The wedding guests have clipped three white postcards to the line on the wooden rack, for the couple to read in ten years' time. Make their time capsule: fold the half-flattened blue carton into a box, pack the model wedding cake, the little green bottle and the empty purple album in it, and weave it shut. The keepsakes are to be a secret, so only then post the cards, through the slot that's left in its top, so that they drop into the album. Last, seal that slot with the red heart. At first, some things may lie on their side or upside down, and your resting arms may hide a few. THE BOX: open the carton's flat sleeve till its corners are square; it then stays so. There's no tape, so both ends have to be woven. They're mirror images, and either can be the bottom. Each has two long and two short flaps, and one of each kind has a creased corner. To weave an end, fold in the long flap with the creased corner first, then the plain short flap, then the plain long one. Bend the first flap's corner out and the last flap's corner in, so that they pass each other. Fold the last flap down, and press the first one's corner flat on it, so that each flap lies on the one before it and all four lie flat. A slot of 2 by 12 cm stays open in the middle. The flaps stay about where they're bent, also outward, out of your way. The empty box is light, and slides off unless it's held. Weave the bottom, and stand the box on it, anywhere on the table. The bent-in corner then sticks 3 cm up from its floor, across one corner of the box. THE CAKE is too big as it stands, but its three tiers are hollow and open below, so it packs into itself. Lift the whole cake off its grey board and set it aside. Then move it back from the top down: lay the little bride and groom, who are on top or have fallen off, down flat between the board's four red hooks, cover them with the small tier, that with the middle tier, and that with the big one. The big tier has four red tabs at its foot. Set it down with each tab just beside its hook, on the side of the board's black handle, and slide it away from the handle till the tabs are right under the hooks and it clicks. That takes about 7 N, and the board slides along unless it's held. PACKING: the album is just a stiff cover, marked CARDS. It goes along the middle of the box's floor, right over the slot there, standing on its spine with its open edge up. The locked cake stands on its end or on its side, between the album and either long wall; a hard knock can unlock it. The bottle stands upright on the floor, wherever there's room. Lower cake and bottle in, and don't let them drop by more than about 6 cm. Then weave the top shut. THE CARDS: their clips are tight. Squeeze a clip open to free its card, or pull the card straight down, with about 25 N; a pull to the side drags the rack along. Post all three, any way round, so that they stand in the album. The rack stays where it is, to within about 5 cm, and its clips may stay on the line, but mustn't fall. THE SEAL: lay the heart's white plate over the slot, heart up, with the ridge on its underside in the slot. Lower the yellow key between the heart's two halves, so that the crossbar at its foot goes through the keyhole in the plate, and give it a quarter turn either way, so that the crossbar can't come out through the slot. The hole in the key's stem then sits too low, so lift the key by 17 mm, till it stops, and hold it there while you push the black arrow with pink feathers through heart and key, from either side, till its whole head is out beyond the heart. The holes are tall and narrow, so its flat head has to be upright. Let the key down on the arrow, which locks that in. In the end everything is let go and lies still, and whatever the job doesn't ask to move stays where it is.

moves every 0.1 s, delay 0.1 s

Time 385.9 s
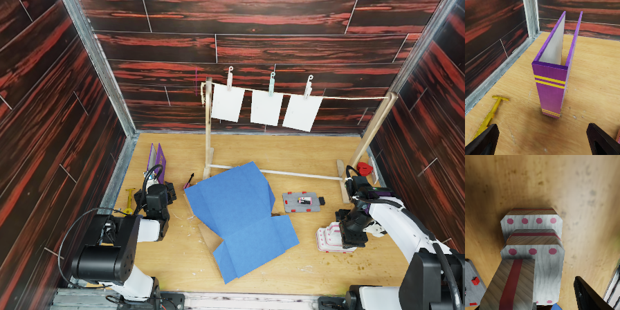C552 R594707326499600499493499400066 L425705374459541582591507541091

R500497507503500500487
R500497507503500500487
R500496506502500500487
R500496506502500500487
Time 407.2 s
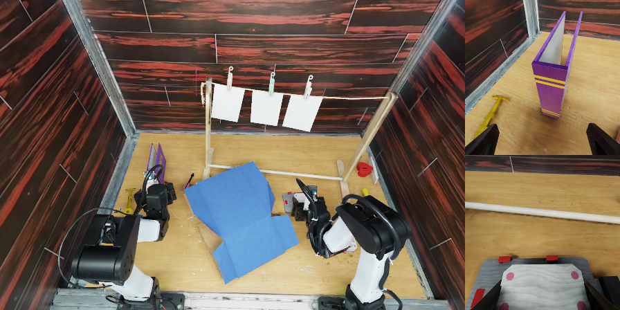C552 R571719371497542591600502503079 L425705374459541582591507541091

R501499500500500500510
hold
hold
hold
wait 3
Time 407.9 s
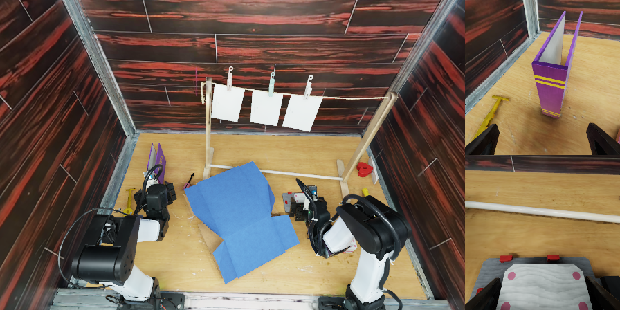C552 R570719371496542590600502503088 L425705374459541582591507541091

hold
hold
R504501494496501497500
R506502487491501495500
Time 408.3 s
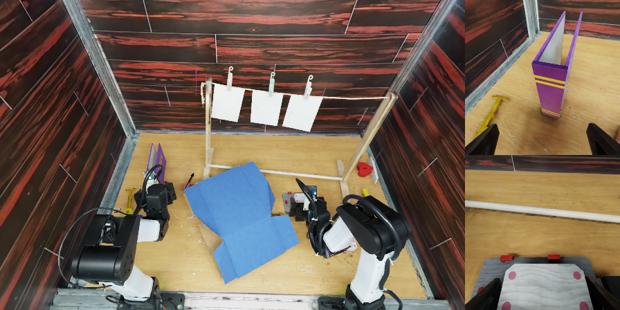C552 R570719371496543590600502504089 L425705374459541582591507541091

R504491483490497494500
R501478482491494494500
R500474482493488494500
R501474484494484493500
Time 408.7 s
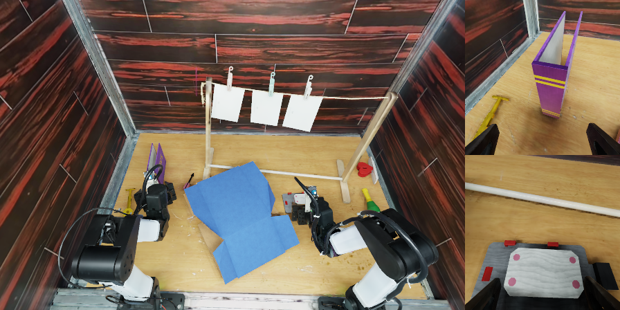C552 R570715365491554584599497512089 L425705374459541582591507541091

R505485482491482491500
R509491480489481490500
R509490481489480490500
R507484485491479490500
